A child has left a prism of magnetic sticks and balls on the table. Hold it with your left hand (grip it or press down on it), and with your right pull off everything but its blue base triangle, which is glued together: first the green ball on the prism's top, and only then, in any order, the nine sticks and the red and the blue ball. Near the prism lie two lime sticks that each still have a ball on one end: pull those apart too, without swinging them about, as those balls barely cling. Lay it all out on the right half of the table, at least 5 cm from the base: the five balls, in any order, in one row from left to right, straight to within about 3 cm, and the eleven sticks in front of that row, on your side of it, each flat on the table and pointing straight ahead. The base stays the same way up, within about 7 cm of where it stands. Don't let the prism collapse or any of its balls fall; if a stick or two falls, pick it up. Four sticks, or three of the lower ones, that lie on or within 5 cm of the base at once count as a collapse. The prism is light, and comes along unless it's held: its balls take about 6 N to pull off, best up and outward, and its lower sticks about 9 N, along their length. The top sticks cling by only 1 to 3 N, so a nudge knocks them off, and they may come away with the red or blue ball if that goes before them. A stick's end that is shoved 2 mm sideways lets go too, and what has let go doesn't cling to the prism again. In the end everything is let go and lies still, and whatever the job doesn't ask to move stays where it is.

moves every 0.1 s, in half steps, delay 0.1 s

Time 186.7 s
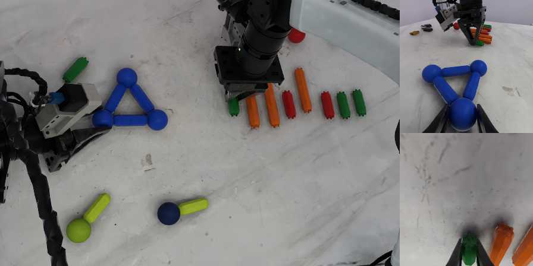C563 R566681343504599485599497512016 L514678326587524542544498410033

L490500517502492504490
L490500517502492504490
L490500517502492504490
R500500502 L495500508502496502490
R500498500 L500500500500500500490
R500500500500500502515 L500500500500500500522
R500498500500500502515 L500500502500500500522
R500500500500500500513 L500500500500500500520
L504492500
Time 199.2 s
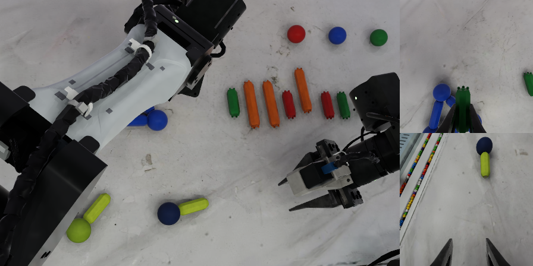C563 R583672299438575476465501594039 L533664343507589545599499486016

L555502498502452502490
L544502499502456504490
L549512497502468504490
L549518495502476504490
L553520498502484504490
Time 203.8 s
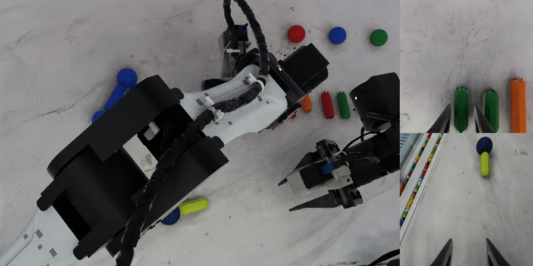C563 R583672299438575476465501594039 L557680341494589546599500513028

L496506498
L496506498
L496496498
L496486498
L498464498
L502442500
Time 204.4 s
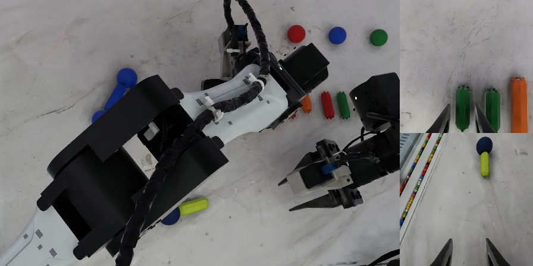C563 R583672299438575476465501594039 L557680341493589545599502513029

R504494502 L489434491502504496500
R506486503 L476432477503508492500
R508480503 L463440466502520484500
R509474507 L466442462503532474500
R493476507 L475448469504542464506
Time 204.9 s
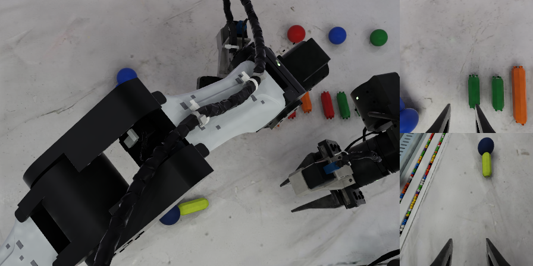C563 R584671299439575475465503594039 L552673336495590544600502507029

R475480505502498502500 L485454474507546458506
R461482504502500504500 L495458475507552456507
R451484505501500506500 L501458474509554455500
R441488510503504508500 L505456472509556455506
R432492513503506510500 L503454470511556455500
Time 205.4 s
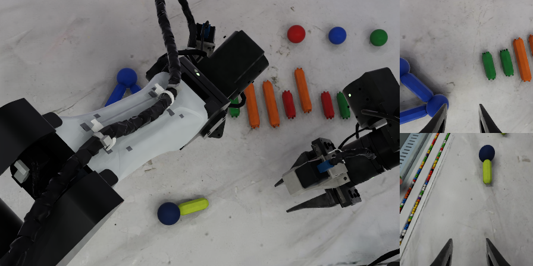C563 R580669298440575473462504593039 L542670329520589540598485484039

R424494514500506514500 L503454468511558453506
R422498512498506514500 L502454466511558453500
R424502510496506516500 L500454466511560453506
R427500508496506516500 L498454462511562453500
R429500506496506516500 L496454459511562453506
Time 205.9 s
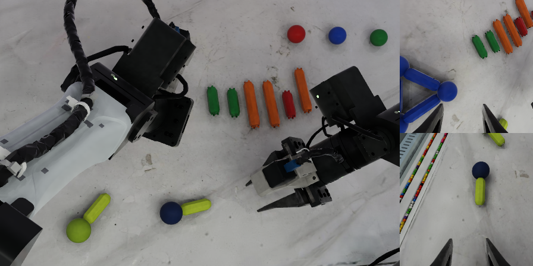C563 R568671298439574472462503593039 L535667324548582531585466459047

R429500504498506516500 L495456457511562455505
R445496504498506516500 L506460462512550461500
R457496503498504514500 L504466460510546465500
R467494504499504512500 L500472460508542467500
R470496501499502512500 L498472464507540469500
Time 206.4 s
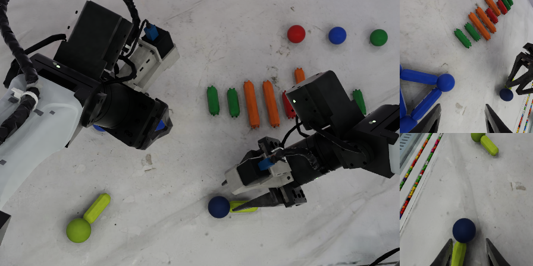C563 R560673298436572473465503593039 L530664321567572518565454440053

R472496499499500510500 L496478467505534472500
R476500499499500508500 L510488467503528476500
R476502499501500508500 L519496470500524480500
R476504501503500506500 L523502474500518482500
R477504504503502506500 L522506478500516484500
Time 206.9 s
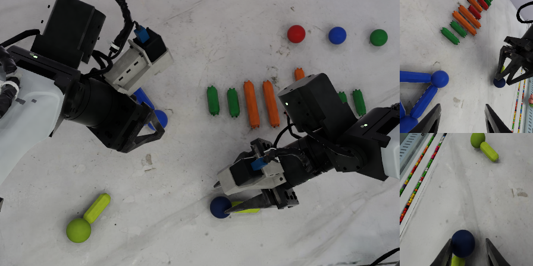C563 R557674297434570472465504593039 L528663319575566510553451431053

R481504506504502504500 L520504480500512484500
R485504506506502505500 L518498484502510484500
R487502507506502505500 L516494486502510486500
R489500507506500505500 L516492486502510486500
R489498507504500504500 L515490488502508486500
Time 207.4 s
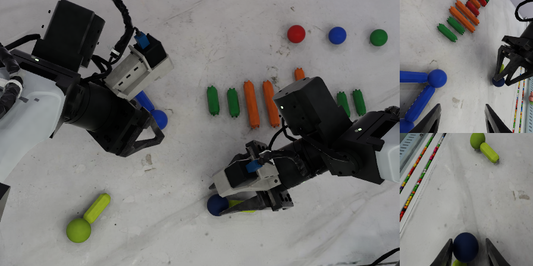C563 R556675296434569472465504594039 L529665318576565508551450430053

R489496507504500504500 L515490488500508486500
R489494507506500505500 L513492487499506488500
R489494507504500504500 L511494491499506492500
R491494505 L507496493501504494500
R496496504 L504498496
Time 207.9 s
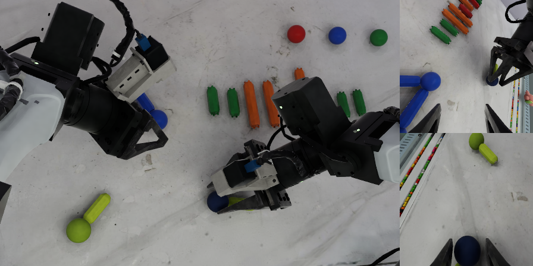C563 R555675297433569473465503594039 L530664317579561506546448428053

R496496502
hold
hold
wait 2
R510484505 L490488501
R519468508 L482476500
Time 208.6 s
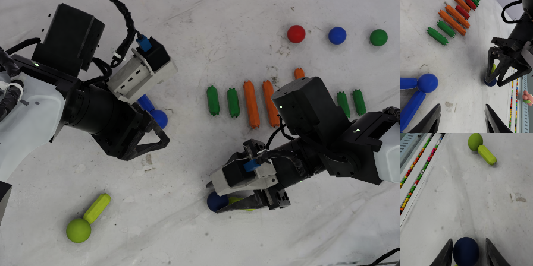C563 R555675297433569473465502594039 L531663316580560506544447427053

R544466505502516500500 L493472509498508502500
R564468499502532502500 L506466519500518500500
R580484487500544500500 L527468533502530498500
R580504487496550498500 L533488526500536500500
R557512494494538495500 L525498509496528502500
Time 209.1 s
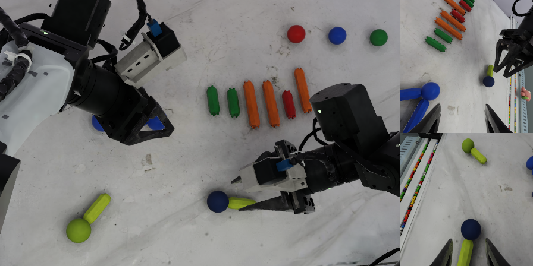C563 R564669296428568485479499598039 L532660321580560499537449423053

R546514501496536498500 L525500495496526502500
R542512503496534498500 L521496492496522500500
R544514499498534498500 L522496500496520500500
R538512500498530498500 L520498502496518500500
R528514501496520496500 L512496499496512500500
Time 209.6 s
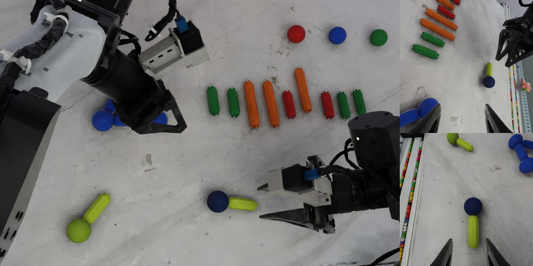C563 R572670295426567500500500600039 L538662322578561486525449418053

R520520498496514496500 L510496497496508500500
R512524497496512496500 L511498495496506500500
R510526497498510498500 L516498498496506500500
R506522503500510498500 L518500500496504500500
R501518506504508500500 L518500500
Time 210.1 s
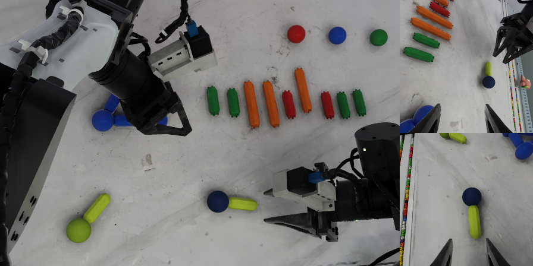C563 R575673295428569504508503600039 L540663322577561482521448417053

R499514506504506500500 L514498502496502498500
R501510506504504500500 L510496505
R501506506 L505494507
R502506504 L503492506
R502506502 L503490506
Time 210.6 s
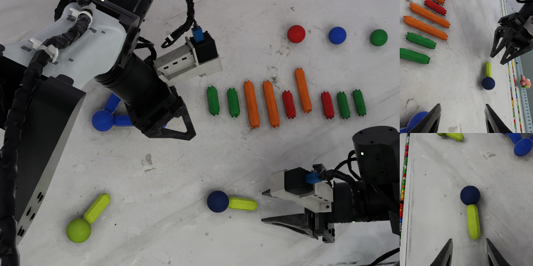C563 R575674295428569505510503599039 L542665321577561480519448417053

R504506502 L503490508
R502506502 L503492506
L500496502
L498500496
L496500496
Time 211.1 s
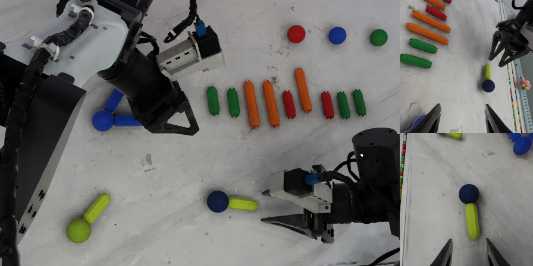C563 R575675295428569507511501599039 L543663322578560480518448417053

hold
hold
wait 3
R496504502500496500500
R491506505500490500500
R483510508500484500500
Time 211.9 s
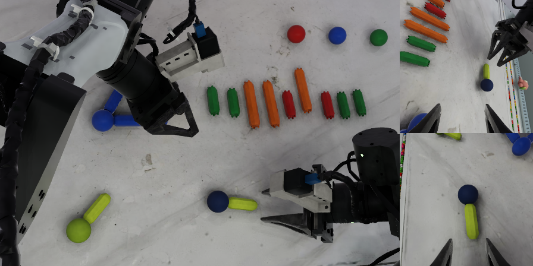C563 R575675296428569507510501599039 L542663322578560479519447418053

R477508512502482502500
R470494515505482507500
R468484517509486511500
R468482513509488511500
R471488507507488511500
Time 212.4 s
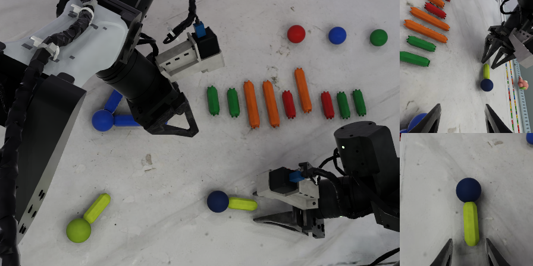C563 R573680296430572501505504600039 L542663322578560479519447418053

R473490505505490509500
R473492505503492508500
R477488504503494508500
R483488504501496506500
R488488503501498506500
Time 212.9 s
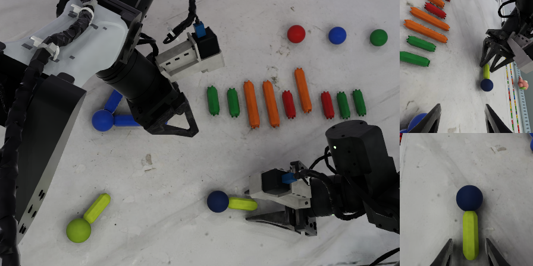C563 R571681297429571500501501600039 L542663322578560479519447418053

R490490503
R492490503
R492492501
R494492499
R494492499
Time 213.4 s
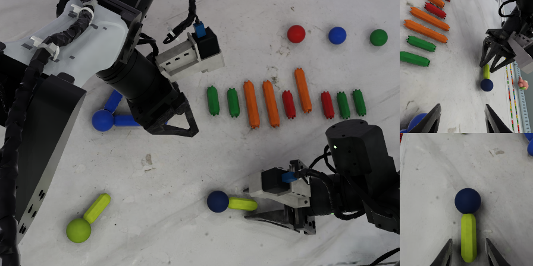C563 R570680297428570501501500600039 L542663322578560479519447418053

R494492499
R496494500
hold
hold
hold
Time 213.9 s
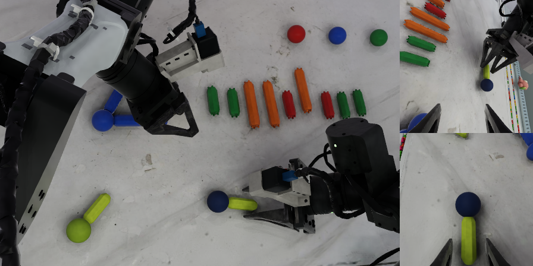C563 R569679297427569500501501600039 L542663322578560479519447418053

hold
R500502500498500500461
R500502500498500500461
R500502500498500498484
R502502500500500498485
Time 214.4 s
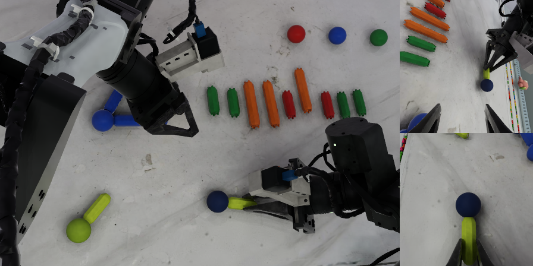C563 R569679297427568499500501600016 L542663322578560479519447418053

R502502500500500498485
R502502500500500498485
R502496500
R502490500
R500478504502502502490
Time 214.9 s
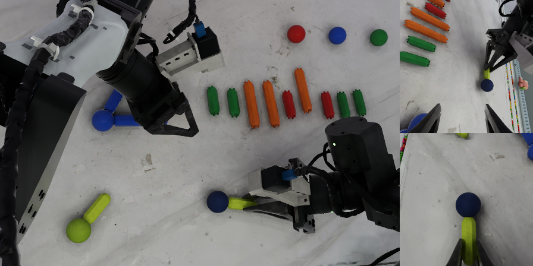C563 R569679297427569499500502600016 L542663322578560479519447418053

R497468508504506504490
R487468523503512510490
R480472536501516512490
R470480555500520516490
R462478568504524519490
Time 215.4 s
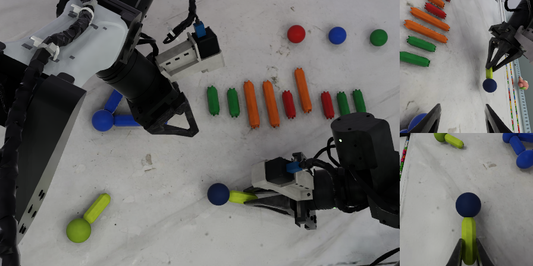C563 R567675299425567502505503600016 L542663322578560479519447418053

R467478559508520517490
R467472561510520519490
R471472563512520519490
R473478561510520517490
R476478558510518515490
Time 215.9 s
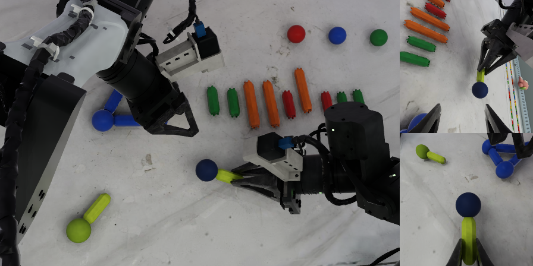C563 R562675307421561508514505599016 L542663322578560479519447418053

R478476554513516513490
R480476550513516511490
R485480545513514509490
R490482539511512507490
R490484537511512507490
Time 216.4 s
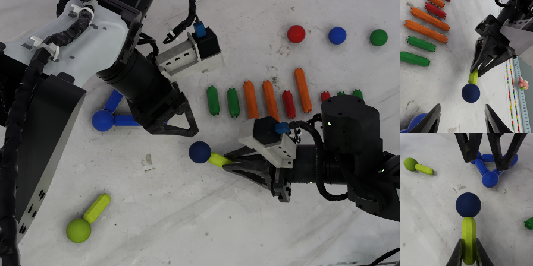C563 R559673312419556513520505598016 L542663322578560479519447418053

R490484537511512507490
R490484537511512507490
R490484533510510505490
R493484529511508505490
R495484526510506505490
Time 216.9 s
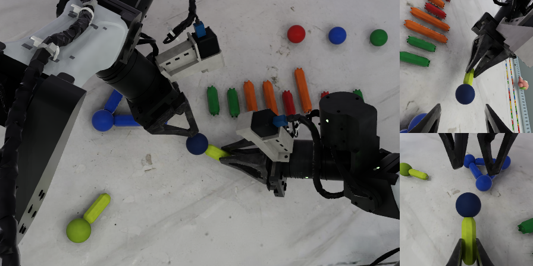C563 R558673315418555516523505597016 L542663322578560479519447418053

R498488520510506503490
R498488520510506503490
R498488520510506503490
R498490518508506503490
R501494512506504503490
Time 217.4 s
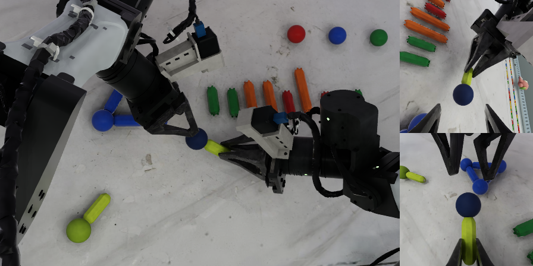C563 R557672316418553519524503597016 L542663322578560479519447418053

R501496508
hold
hold
R500504498
R500504498
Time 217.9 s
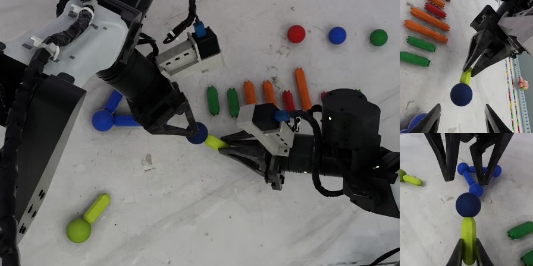C563 R557671318417552521525501597016 L542663322578560479519447418053

R502504498
hold
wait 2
L506510499
L513518495
L517524496
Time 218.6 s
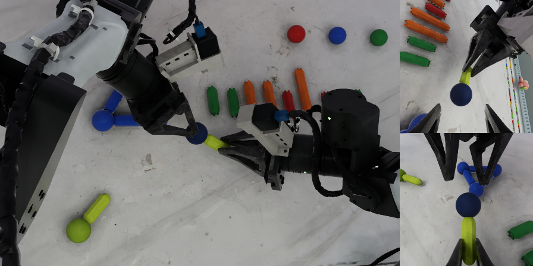C563 R557671318417552521525501597016 L542664322578560480519447417053

L521524496
L518520498
L516522500
L516524500
L516524498
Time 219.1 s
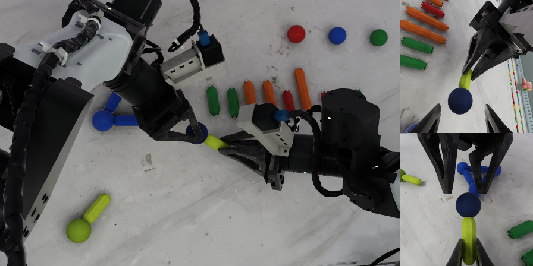C563 R557671318417552521525501597016 L545666321578559480518448416053

L516524498
L514526498495498506500
L510526499495498506500
L506524501495498506500
L502526500495498506500
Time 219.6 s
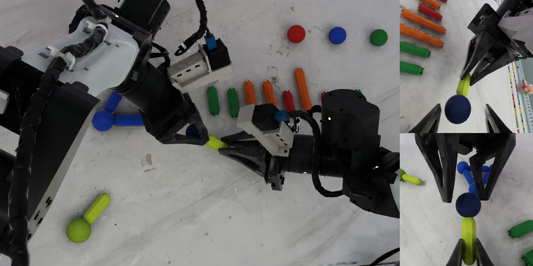C563 R557671318417552521525501597016 L547666320579558480517448416053

L502526500495498506500
L500526500495498506500
L502524500495498506500
L500522500495498506500
L500514500
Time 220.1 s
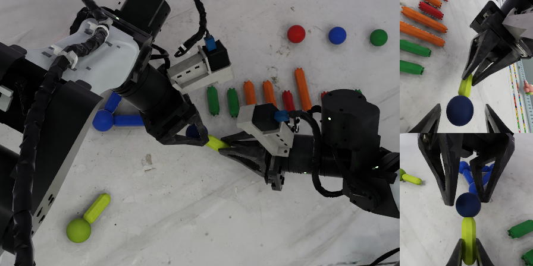C563 R557671318417552521525501597016 L548668320578559480518448417053

L500506500
hold
hold
hold
L500500500500500500460
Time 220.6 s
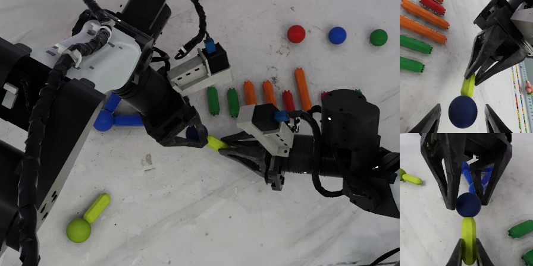C563 R557671318417552521525501597016 L548669320577560480520447417053

L500500500500500500460
L500500500500500500465
L500500500500500500468
L500500500500500500468
L500500500500500500468
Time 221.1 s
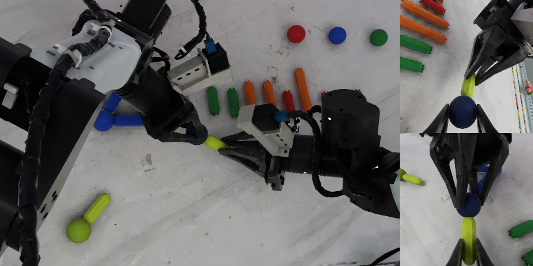C563 R557671318417552521525501597016 L548669320577560480520447417033

R502500498 L498498500
R506500497 L498498502
R515502496 L494498501
R523502494 L490496503
R539494492 L487490507
R549484489 L485482510
R562480507498512496490 L495476528504498500490
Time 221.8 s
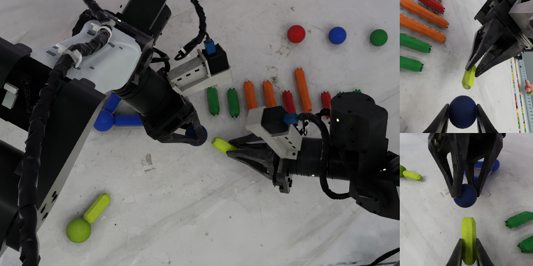C563 R562671317417552522527502596016 L547670320577560479520446418033

R568488520493522493490 L505466545510496501490
R558502518487522491490 L511468547512496499490
R559510527483526490490 L518468556514490502490
R560510537483530490490 L523472563513486505490
R556502544489530491490 L525472565513486505490
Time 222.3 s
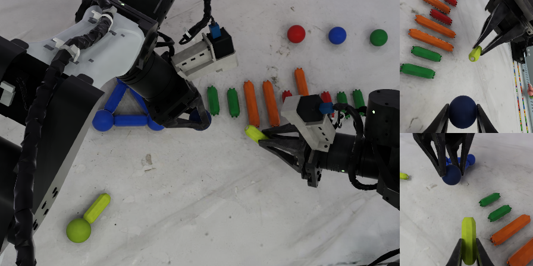C563 R574669322423555532541504591016 L548666326577562484523450416033

R554494554491532491490 L534466574520484504490
R560492561491536489490 L539466581524482505490
R556492558493534489490 L536468576522482504490
R562496557491536489490 L541468585526480505490
R568502556487538489490 L542470591526478505490
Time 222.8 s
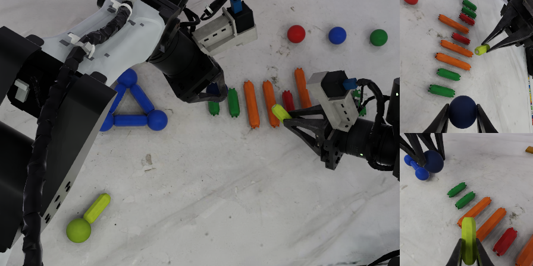C563 R585668332433559544558505581016 L554663337575566496532459414033

R565504551487538491490 L539472585526480505490
R571504548487538491490 L541474589528480505490
R576504542487540489490 L542478593530478505490
R572502540487538489490 L539478589528480503490
R577502535487538489490 L540484593530478503490
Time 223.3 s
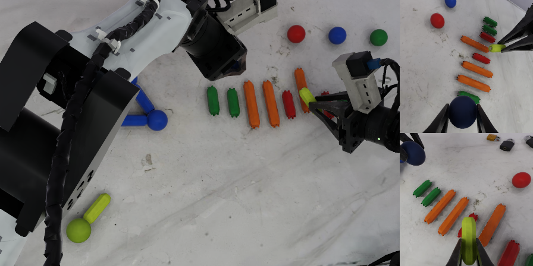C563 R598668341446565554575506566016 L562662350570570512543472414033

R585504529487540489490 L540486595532478503490
R582504523487538491490 L538484591530480501490
R584504519487538491490 L540486593532478501490
R589502518487540491490 L542488595534478502490
R581502515489538491490 L538484591534480500490
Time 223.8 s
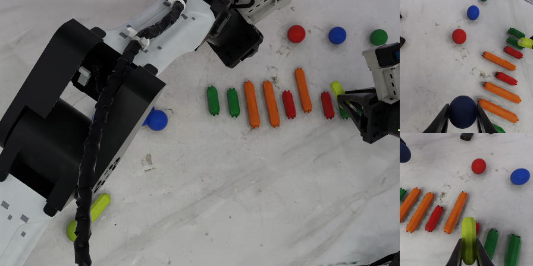C563 R613668345462570561588506548016 L568667362564572526552484416033

R585504513487538489490 L537490585530482499490
R589506514487540489490 L534494580528482499490
R583504513489538491490 L528488573526484497490
R575516512489536491490 L524490561523488494490
R561526509489532491490 L519488550521492494490
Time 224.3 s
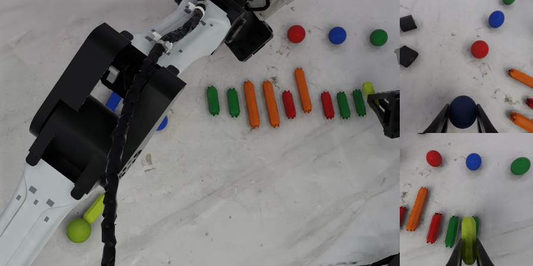C563 R628670347479575563596504527016 L574674372559572538559494420033

R557530510491532491490 L519482548519494492490
R549520513495528491490 L519476544519494492490
R537516514501520492490 L518474538517496492490
R525518511501514494490 L516472534517496492490
R519522508501510494490 L515470532517496492490
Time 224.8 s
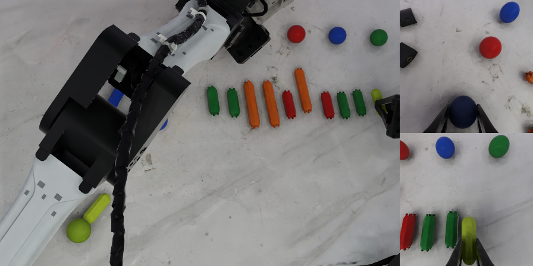C563 R635675347489579561599503514016 L574679375557571541561496421033

R515522506501508494490 L515474528515498492490
R513520505501508494490 L513478526513498491490
R513518505502506496490 L512482523513498491490
R511518507502506496490 L512488523511498493490
R511514505500506496490 L510490521511498493490
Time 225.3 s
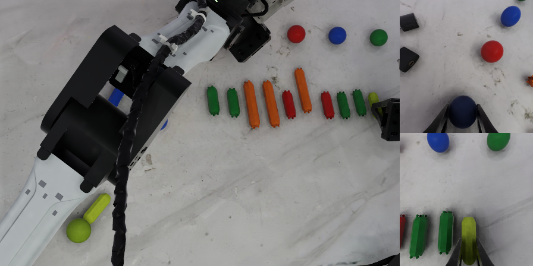C563 R636679347490579561599502513016 L575679376558570543561498421033

R510508505500506496490 L508488519511498495490
R510508501498506496490 L506488517509498495490
R508508501498506496490 L506488515509498495490
R508508501498506498490 L506490517509498495490
R508508501498506498490 L506490515509498495490
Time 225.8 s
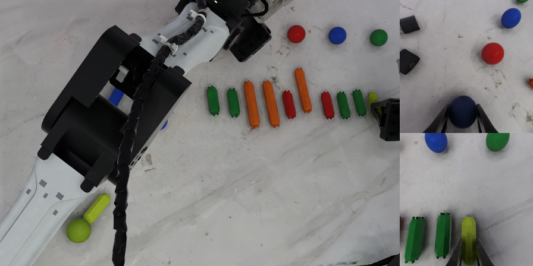C563 R636679348491578562599501513016 L576679377558569543561498421033

R508508499496506498490 L505490513506498497490
R504506496 L503490510
R505506494 L501492506
R503506494 L502494504
R503506494 L502494504
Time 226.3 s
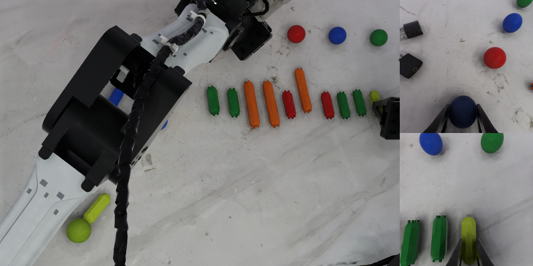C563 R637679349493577563599501511016 L576679378559567546562499421033

R501506494 L502494504
R501506494 L502494502
R501506494 L502494502
R501506494 L502492502
R501506494 L502492502
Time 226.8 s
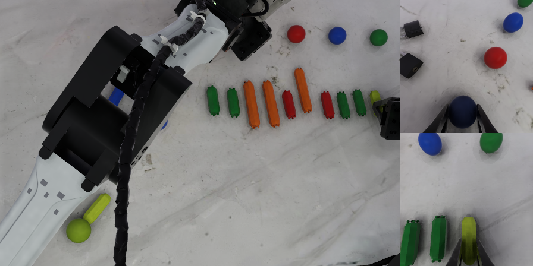C563 R637679349493578563599500510016 L576679378559567546562499421033

R499506494 L502492502
R499506494 L502494502
R499506494 L500496502
R498506496
R499506494
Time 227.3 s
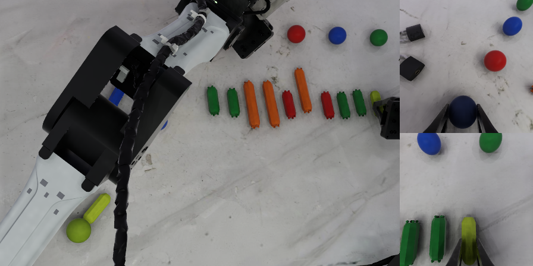C563 R637679349494578563600500510016 L576678379559566546562500421033

R498504496
R498504496
R498502498 L498504498
R500498500 L498508498
R500498500498498500515 L498510498
R498498500500498500515 L498512498
R498490500500498500513 L498512498500500500519
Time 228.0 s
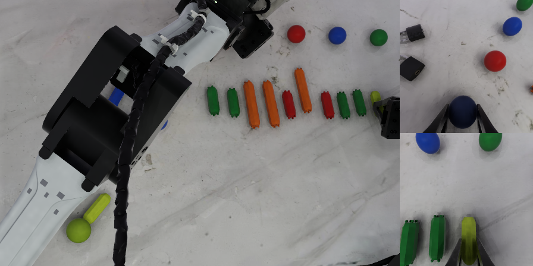C563 R638680348494579560600500509023 L576678379559566546562500421033

R497470510508496501500 L498512498500500500519
R497448510508496501500 L498500498500500500517
R497426512508496501500 L498490498
R496428518512496501500 L498462498
R497434528518496500500 L498434498
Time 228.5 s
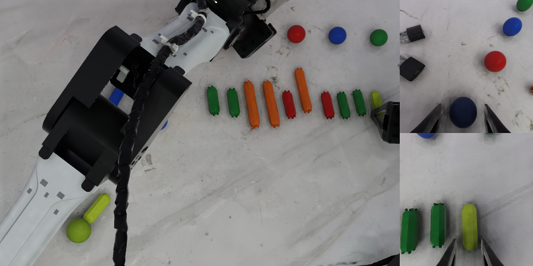C563 R637679345494583555600501508030 L576678379559566546562500421050

R478440520516498500500 L484420484
R457434511514498502500 L469414470
R433432507510504503500 L449422452498500498500
R423438504503512506500 L439426447499500494500
R420450497495518508500 L438434445501500492500
